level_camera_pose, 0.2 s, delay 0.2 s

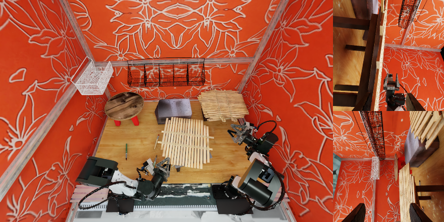R 360 679 443, -71 0 70, 0 100 -1, 57. L -13 733 275, 51 -2 86, -10 -99 3, 45. Camera 909, -2 75 66, 100 3 0
R590670361429500570500600499057 L497683319551498586490401503045

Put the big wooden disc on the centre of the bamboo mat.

R590670361429500570500600499056 L497687319551501586500400501068
